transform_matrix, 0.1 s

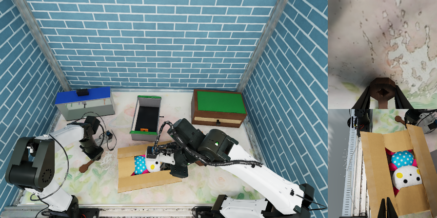R 111 -63 259, 0 57 -82, 100 -1 0, 0. L 268 270 15, 0 0 -100, -64 -77 0, 34. Camera -132 -48 875, 64 -2 -77, -1 -100 2
right matrix: 0.006 1.000 0.002 0.111 0.822 -0.006 0.569 -0.063 0.569 -0.002 -0.822 0.259; gripper: 0.000
left matrix: 0.766 -0.643 -0.004 0.268 -0.643 -0.766 -0.002 0.270 -0.002 0.004 -1.000 0.015; gripper: 0.034

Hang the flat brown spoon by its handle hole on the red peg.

right matrix: 0.006 1.000 0.001 0.111 0.822 -0.006 0.570 -0.063 0.570 -0.003 -0.822 0.259
left matrix: 0.766 -0.642 -0.004 0.268 -0.642 -0.766 -0.001 0.270 -0.002 0.004 -1.000 0.018; gripper: 0.000
